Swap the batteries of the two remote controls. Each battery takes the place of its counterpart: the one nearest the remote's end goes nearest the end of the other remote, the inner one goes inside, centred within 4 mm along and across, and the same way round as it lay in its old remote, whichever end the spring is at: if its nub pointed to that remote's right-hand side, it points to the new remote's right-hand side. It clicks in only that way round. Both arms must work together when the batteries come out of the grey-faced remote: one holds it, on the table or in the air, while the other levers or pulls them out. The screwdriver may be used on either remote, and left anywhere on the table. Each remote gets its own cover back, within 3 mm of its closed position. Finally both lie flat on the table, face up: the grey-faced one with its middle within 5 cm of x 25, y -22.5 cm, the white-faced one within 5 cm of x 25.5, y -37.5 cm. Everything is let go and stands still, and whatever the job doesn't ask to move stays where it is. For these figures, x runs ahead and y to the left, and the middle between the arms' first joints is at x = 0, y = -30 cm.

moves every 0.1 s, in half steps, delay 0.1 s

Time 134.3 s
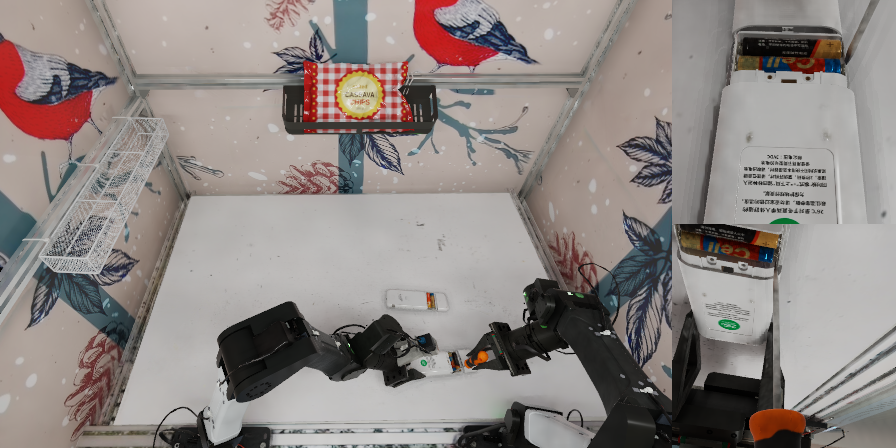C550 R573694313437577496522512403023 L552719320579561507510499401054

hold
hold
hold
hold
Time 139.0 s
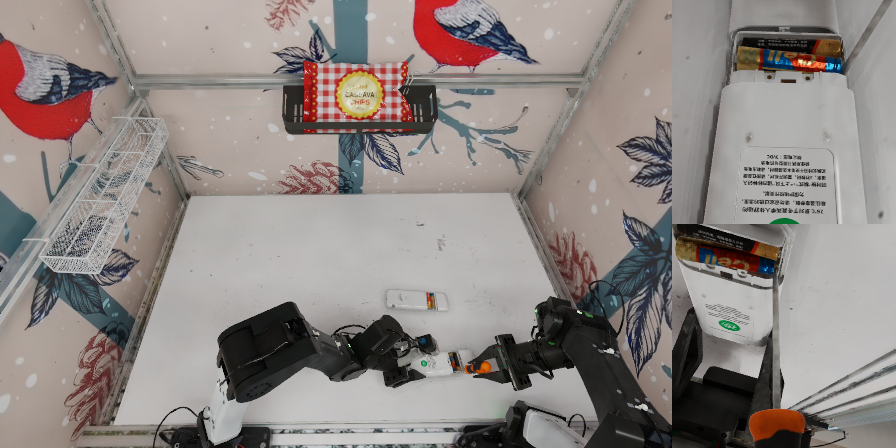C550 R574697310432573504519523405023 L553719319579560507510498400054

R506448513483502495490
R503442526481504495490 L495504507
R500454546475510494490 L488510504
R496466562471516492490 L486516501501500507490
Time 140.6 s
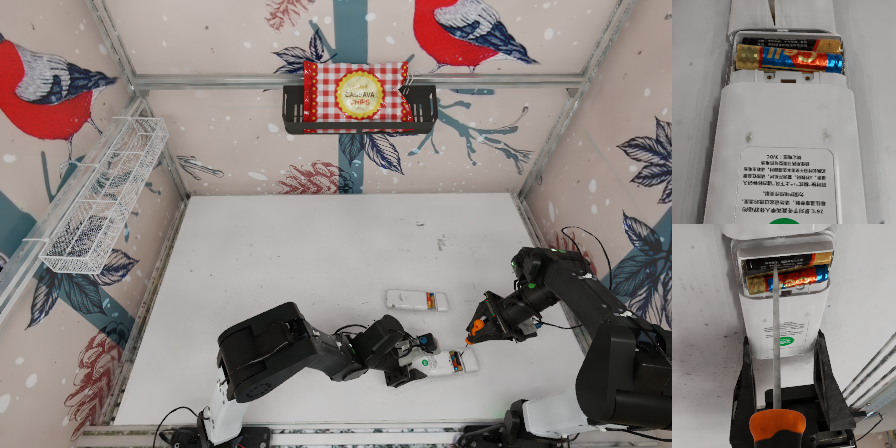C550 R576693327441579484509486401023 L553719320579560508511498401054

R488492517504506505490 L496504495
R488490514502506506490 L496504495
R488488514502506506490 L496504495
R487488513502506506490 L498502497
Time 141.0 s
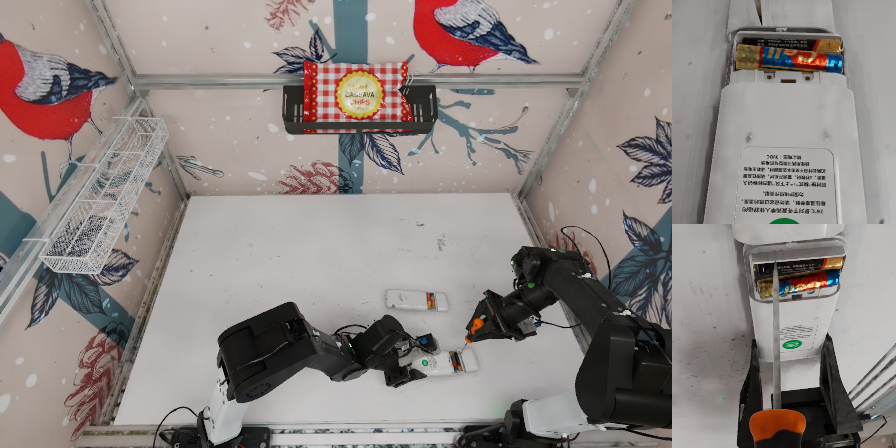C550 R576693328441580484509487401023 L553719320579561507510499401054

R487488513502506506490
R487488513502506506490
R487488513502506506490
R487488513501504504490
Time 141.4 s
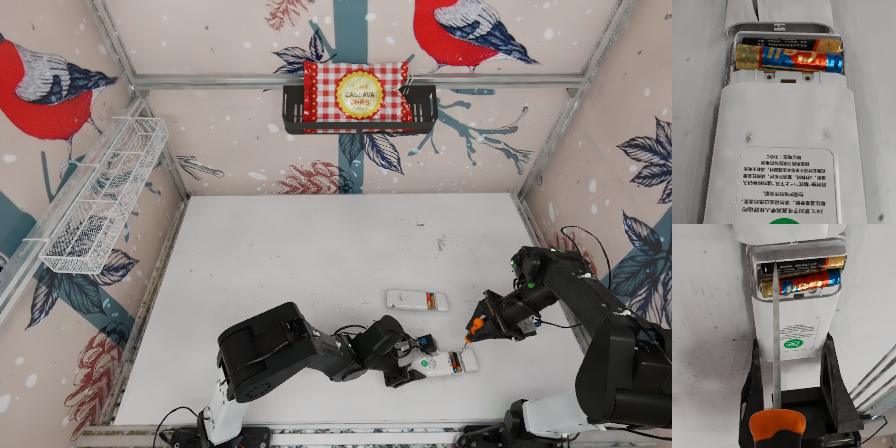C550 R576694328441580485508487401023 L553719320579561507510499400054

R489488512502504506490
R490488510502504506490
R492488512502504506490
R492488512504504505490
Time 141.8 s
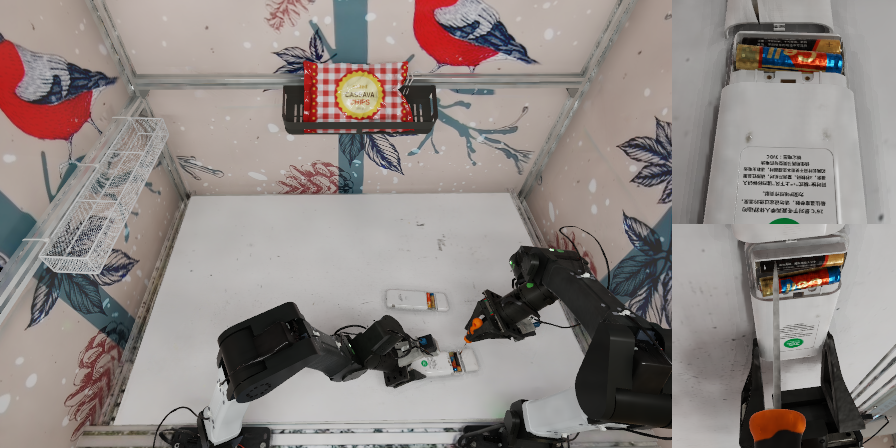C550 R575694328442580484508486401023 L553719320579561507510499400054

R492488512504504505490
R492488512504502505490
R492488512505502506490
R492488512505502506490
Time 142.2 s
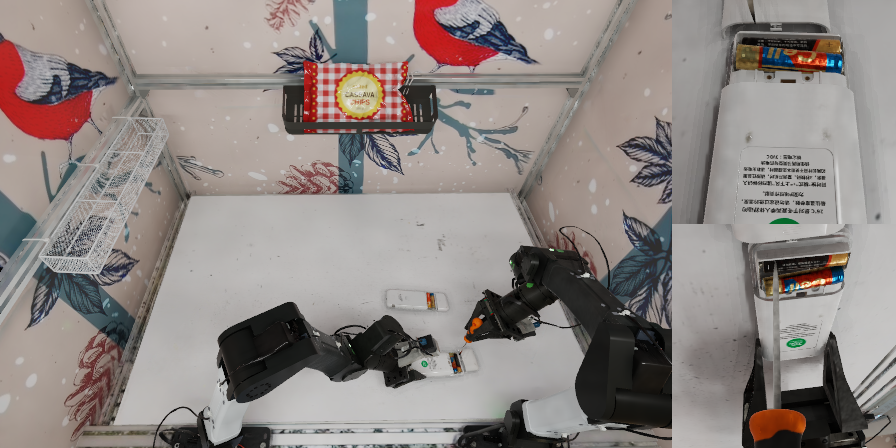C550 R575694328442580485507486401023 L553719319579561507509499400054

R492488512505502506490
R492488509504502505490
R492488509502502506490
R492488509502502506490
R492488509502502506490
R492488509505502506490
R492488509502502506490
R492488509504502505490
R492492506507494505490
R493496501511486504490
R493500498512480503490
R492502496514474504490
R492502496517472505490
R494502499514478504490
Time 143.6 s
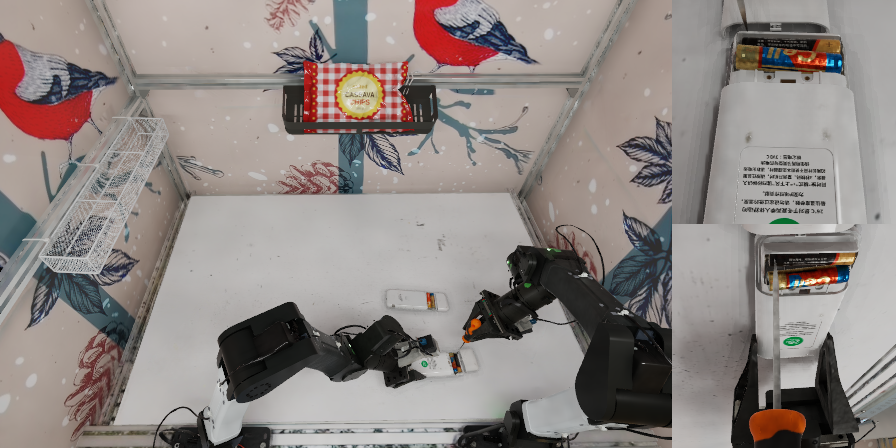C550 R574694327442580483517492402023 L553719319579561507509499400054

R497502500508486504490
R500502500504490502490
R500502500504494502490
R498500501504496502490
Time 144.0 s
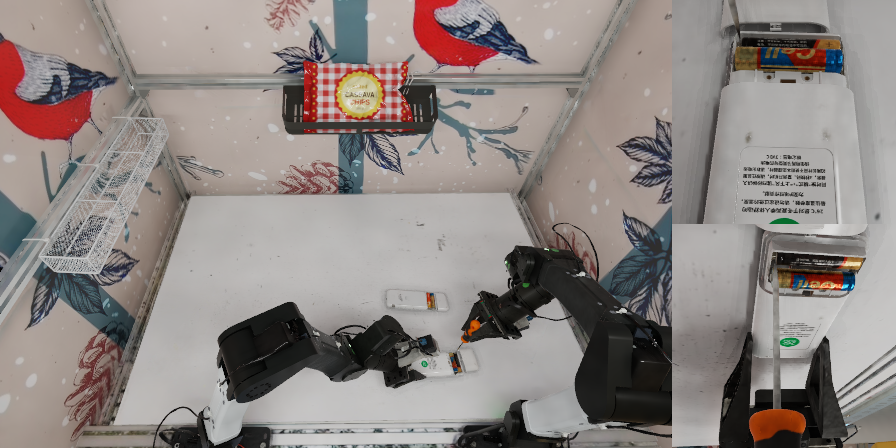C550 R574694327442579482522494403023 L553719319579561507509499400054

hold
hold
R500500500504494502490
R500500500504492502490
R500500500504494502490
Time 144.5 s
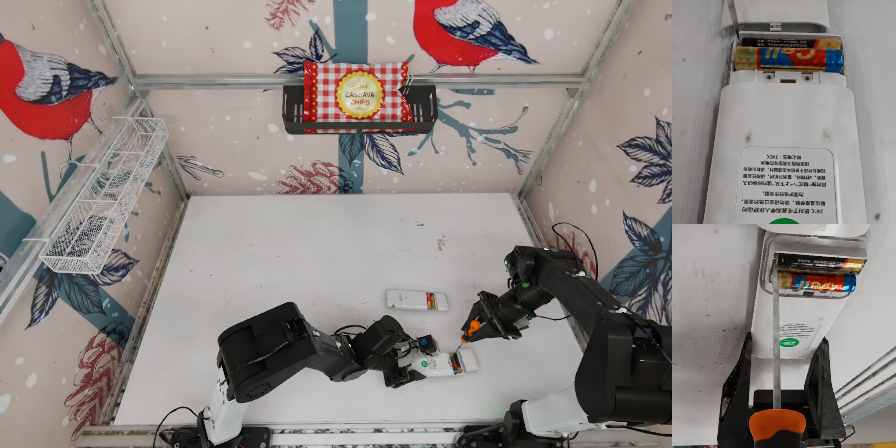C550 R574694327442579482523495403023 L553719319579561507509499400054

hold
hold
hold
R500504500498498501490
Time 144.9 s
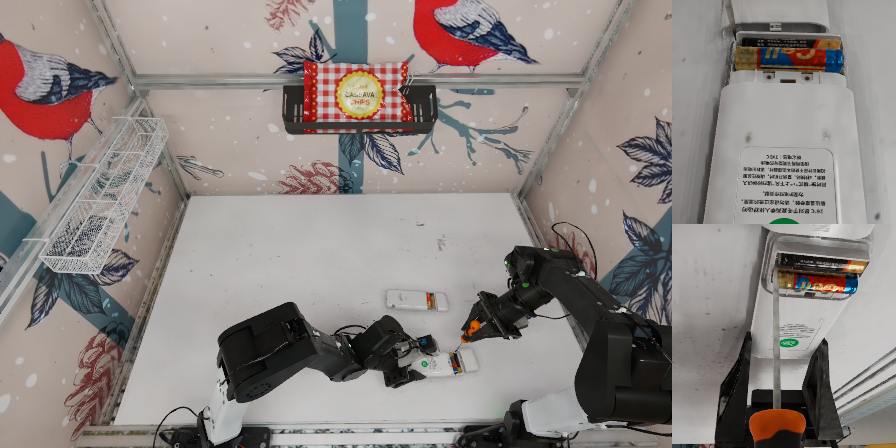C550 R574694327442579482525496403023 L553719319579561507509499400054

R500510500493500501490
R503514500490502500490
R503516500488502502490
R504514499488504502490
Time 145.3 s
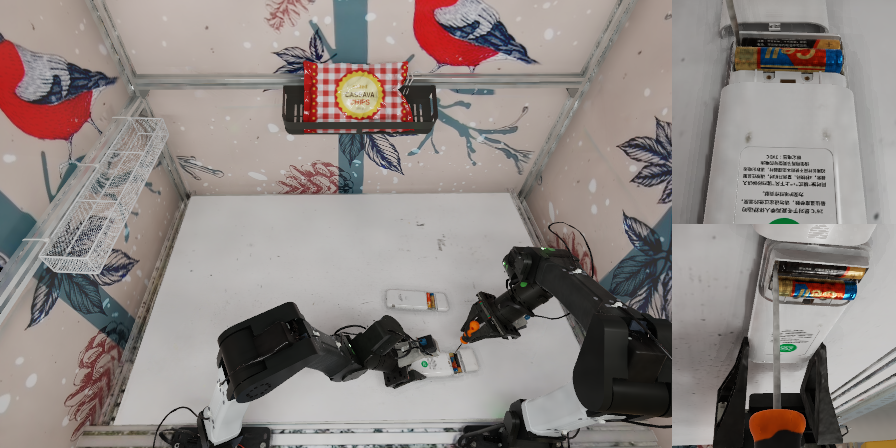C550 R574696328442579479525493403023 L553719319579561506509499400054

R503514498487504500490
R502514496488502502490
R502514496490502500490
R503512495492502499490
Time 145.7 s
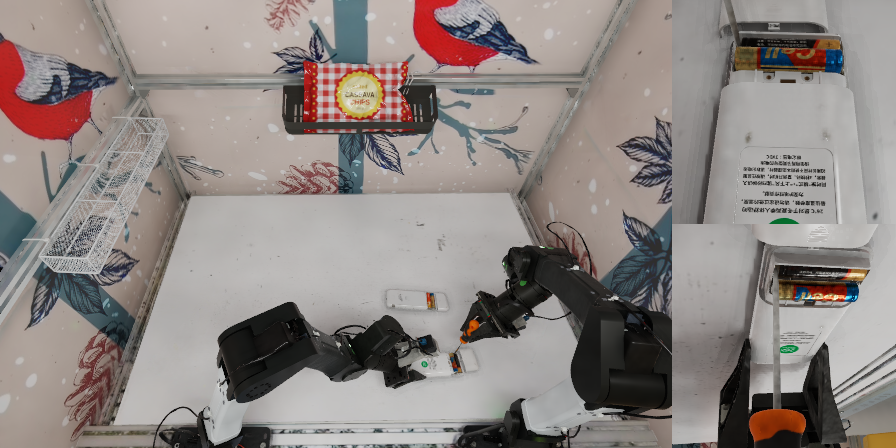C550 R574696328440577478523491403023 L553719319579561506509498400054

R503512495493500498490
R502512493493500498490
R502512493493500498490
R502512493493500498490
R502512493493500498490
R502514503483500498490
R503514513475500497490
R502516516469500496490
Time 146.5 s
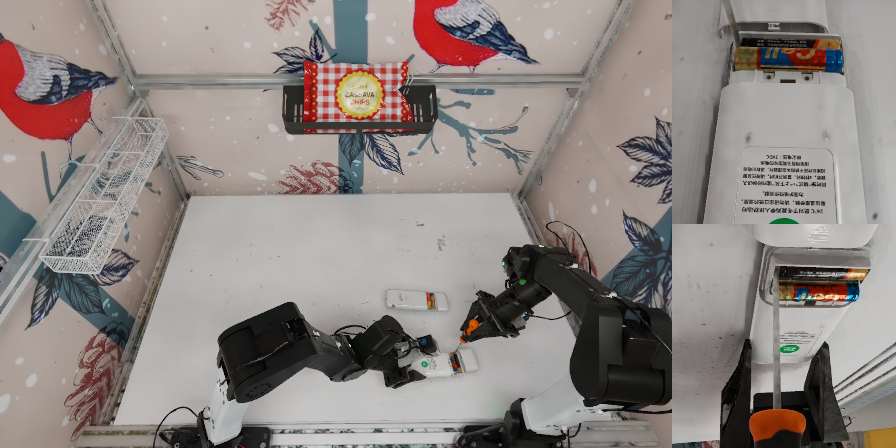C550 R574697329440575474523486404023 L553719319579561506509498400054

R502514512478500495490
R502516509482500494490
R500516510482498494490
R500516513479498493490
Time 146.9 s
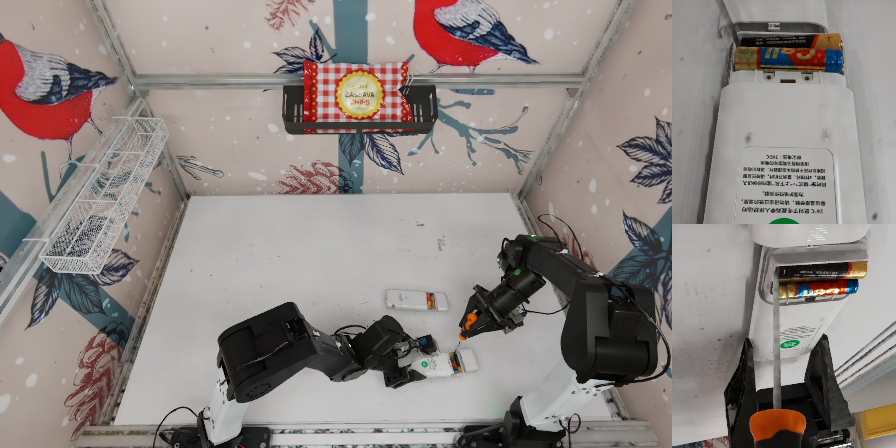C550 R574697331439573468523478405023 L553719319579561506509498400054

R501516514478498495490
R501516514481498495490
R500516510486498496490
R501514504492498493490
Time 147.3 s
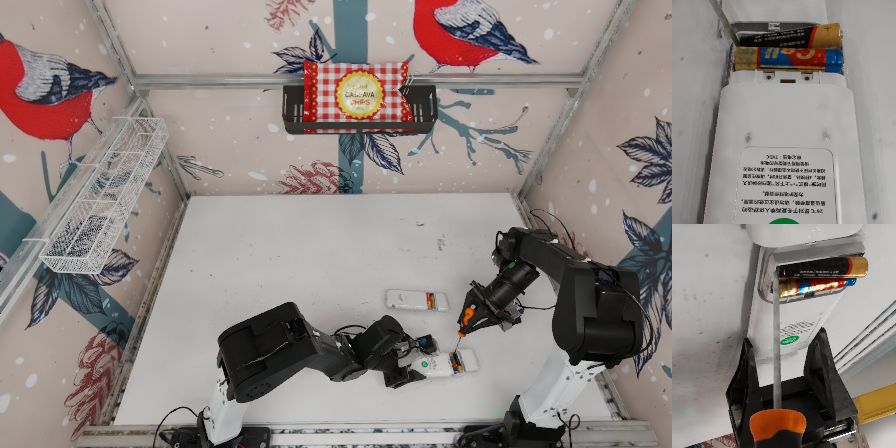C550 R574698334439569460523467408023 L553719319579561506509498400054

R501514502496498495490
R501514502498498494490
R501514502498498494490
R501514502498498494490
R501514502498498494490
R501514502498498494490
R501506502498498494490
R502500499498498494490
R502488499501498494490
R502476499503498495490
R502460506509500495490
R502444512515502496490
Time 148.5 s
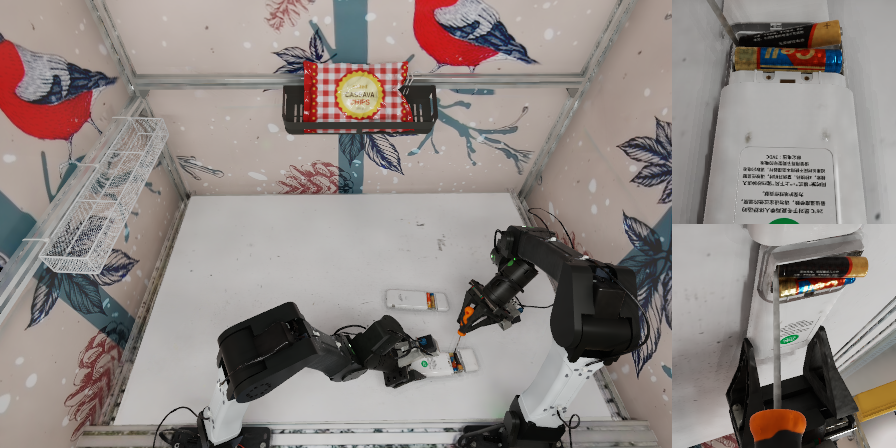C550 R574697334440569460524468408023 L553719320579561508510500400054

R496446537513510494490 L501502494
R486454560513516494490 L501502492
R479466573509522495490 L501502492
R474476580506526498490 L501502492
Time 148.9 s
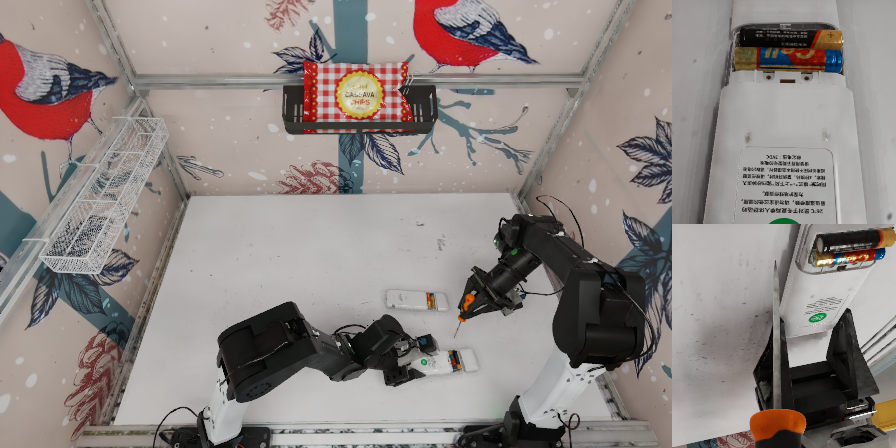C550 R574691341441575469520477405023 L552719320579561508510501400054

R471484586504530499490 L500502490494500499527
R471486592506530501490 L500502490494500499527
R468484594508530501490 L498502491494500499518
R469482596510530500490 L499500493
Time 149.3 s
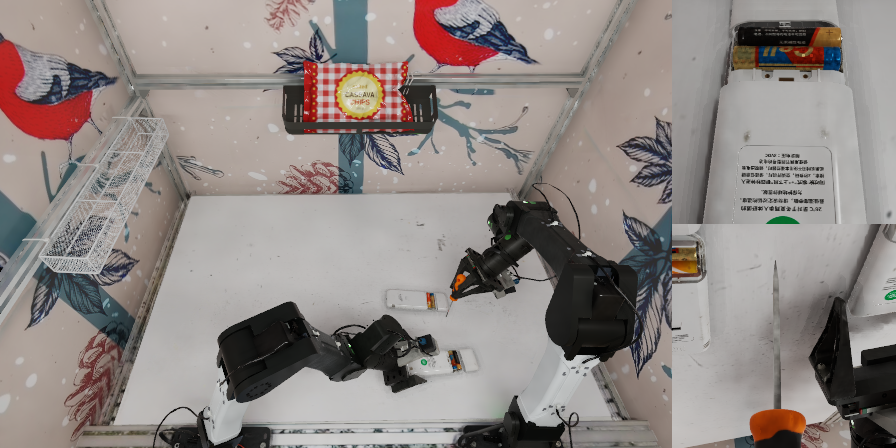C550 R570689355440578480508482402023 L552720320579561508510501400079

R467480597511532501490 L501500494
R469480599511532501490 L502500493
R476484573507524502490 L485474491
R486488547504516505490 L469450489
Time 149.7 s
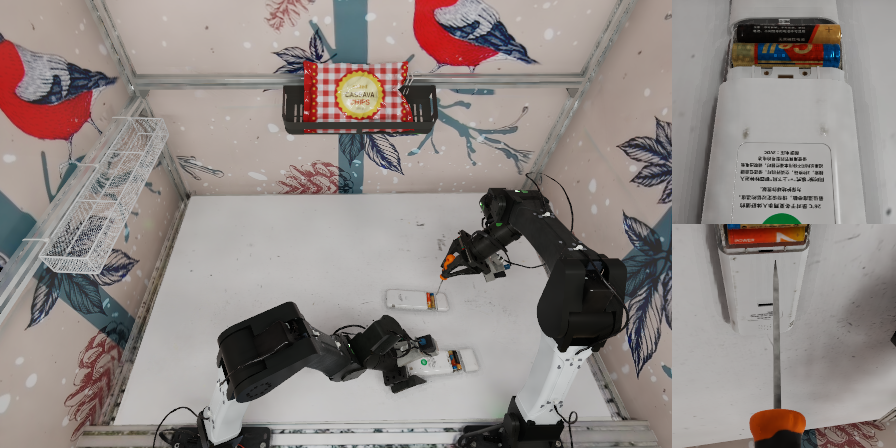C550 R567687366440580491498487401023 L552720320579561508510501400079

R491492525501512504490 L459432489
R492490516501508504490 L455426510496502498500
R494490515502506506490 L449442525494504502500
R493490513502506506490 L447470524493506508500
